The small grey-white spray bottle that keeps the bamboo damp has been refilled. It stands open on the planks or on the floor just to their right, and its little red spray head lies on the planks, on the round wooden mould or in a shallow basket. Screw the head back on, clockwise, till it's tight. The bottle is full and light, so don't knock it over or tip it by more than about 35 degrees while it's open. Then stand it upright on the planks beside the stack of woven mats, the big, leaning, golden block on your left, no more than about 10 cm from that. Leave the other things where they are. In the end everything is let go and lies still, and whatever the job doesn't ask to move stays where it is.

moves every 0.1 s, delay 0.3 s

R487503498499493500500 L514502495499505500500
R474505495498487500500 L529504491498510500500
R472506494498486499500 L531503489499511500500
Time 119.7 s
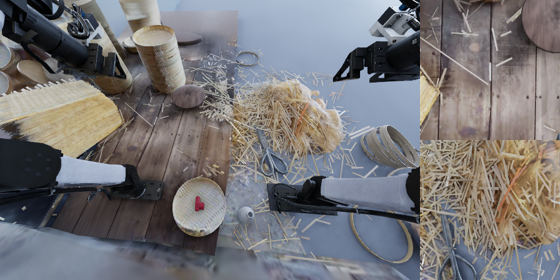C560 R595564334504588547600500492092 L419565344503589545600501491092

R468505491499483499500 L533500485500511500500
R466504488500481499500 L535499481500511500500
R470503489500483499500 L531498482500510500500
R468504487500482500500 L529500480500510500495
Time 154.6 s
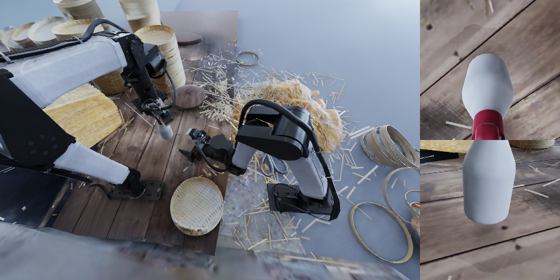C560 R468627322414519547548499588087 L441601337500600499432499427015

R514470509498510501500 L466490493502480499490
R515473509497510500500 L463491493502479499490
R514475509498510500500 L467492493502481499490
R513472510498510501500 L467493493502481499490
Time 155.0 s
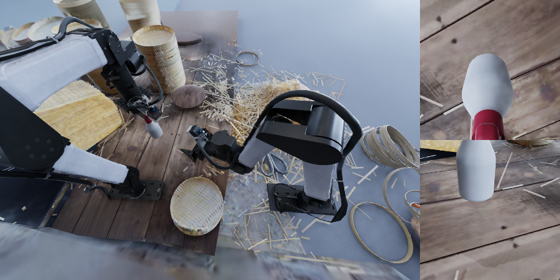C560 R470623321415525546547499588087 L431601336500600499445499416015

R514474510498510500500 L464493493502480499490
R513475511498510501500 L468493494502481499490
R511479512499510503500 L468494495502481499490
R509485513500510503500 L466496496502481500490
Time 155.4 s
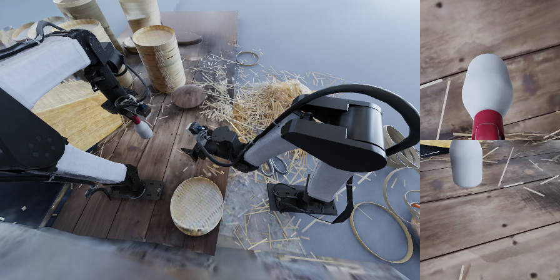C560 R472619319416531545547499588087 L417601335500600498464498407015

R509490513499510503500 L469497497502482500490
R509490513499510503500 L472502498502483500490
R509490514500510503500 L475505500502484500490
R509490514500510503500 L477506498501485499490
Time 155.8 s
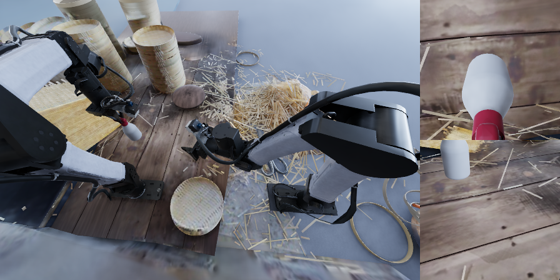C560 R472616319416531545547499588087 L405601333500600499485499401015

R509491512500509502500 L482505497500486499490
R508494511500508502500 L489506498501490499490
R506497509500507501500 L496507499501493499490
R504501506500504500500 L500507499501495499490
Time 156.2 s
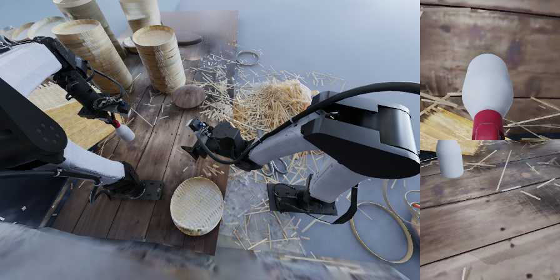C560 R473614320417530547549501587087 L398604333500600499495499400015

R502500504 L501504499501495499490
L500503499501495499490
L500503500501495499490
L500502500501495499490
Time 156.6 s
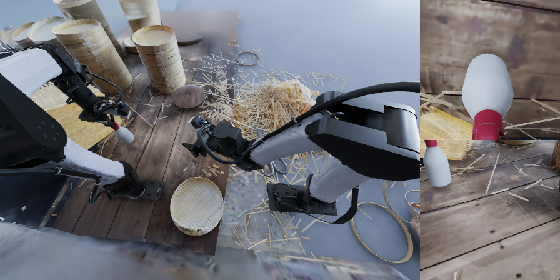C560 R474613322419529551554501584087 L397608332500600499497499400014

L500503500501495499490
L500503500501495499490
L500501500501495499490
L500501499501495499490
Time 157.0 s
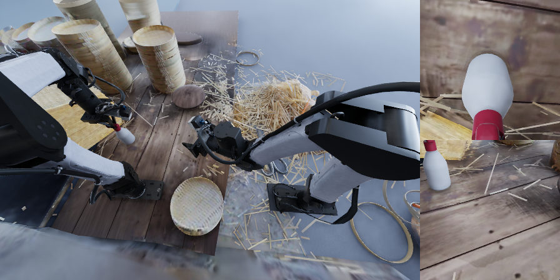C560 R474613322419529551554501584087 L397609332500600499497499400014

L501501499501495499490
L500501499501495499490
L500501499501495499540
L501501499501495499540
L501499499500495499533
L501499499500496499508
L501499499500497499500
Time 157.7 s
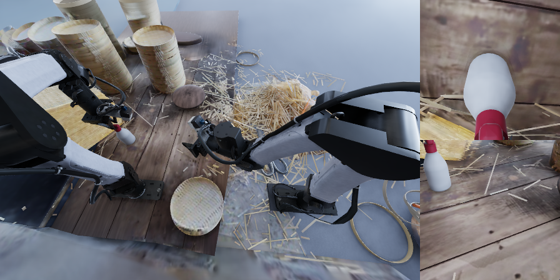C560 R474613322419529551554501584087 L396610333500600500499500400054

hold
L502499499
L501499500
L501479500
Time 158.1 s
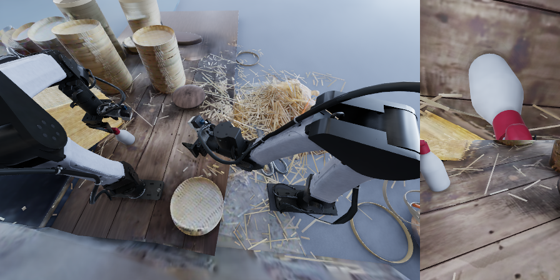C560 R474613322419529551554501584087 L396610332500600500502500400059

L500459500
L488438507503501501500
L475430512506501503500
L478453511505502502500
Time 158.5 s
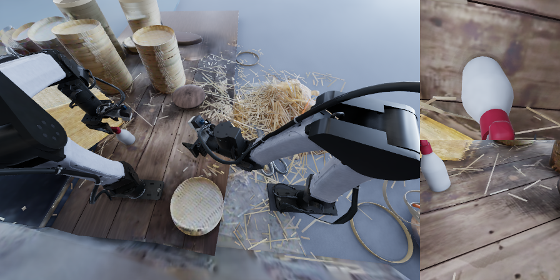C560 R474613322419529551554501584087 L397603330503600495503495400059

L487478509504503502500
L496493506501504501500
L498495504501504501500
L498494505501503501500
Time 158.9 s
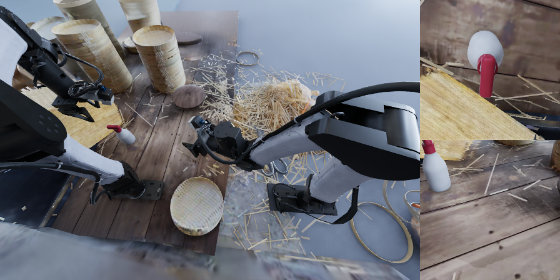C560 R474613322419529551554501584087 L392590332501600500505500400059

L498494505502503501500
L499495504
L500498502
hold
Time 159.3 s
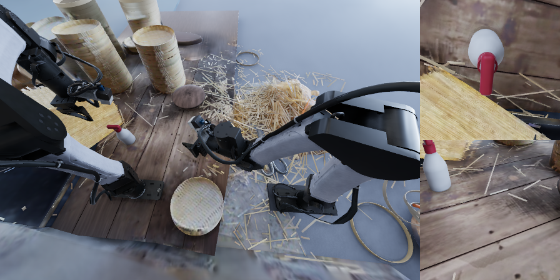C560 R474613322419529551554501584087 L391589332501600500503500400059

hold
hold
hold
hold
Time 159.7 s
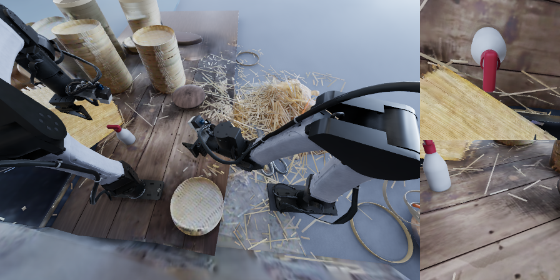C560 R474613322419529551554501584087 L391589333500600501502501400059

hold
hold
hold
hold
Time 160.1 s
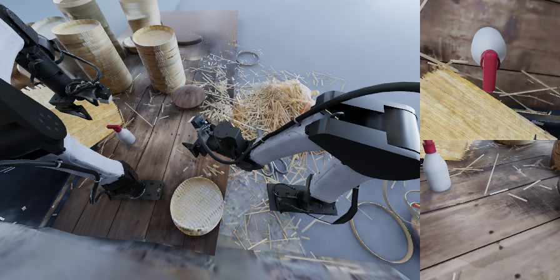C560 R474613322419529551554501584087 L391589333500600501502501400059

hold
hold
hold
hold
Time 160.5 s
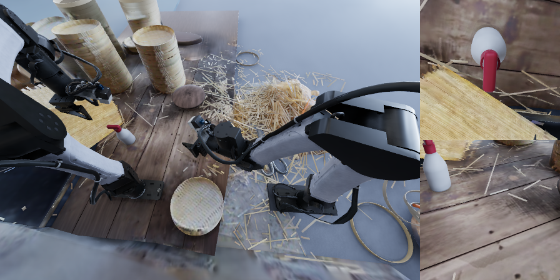C560 R474613322419529551554501584087 L391589333500600501502501400059

done
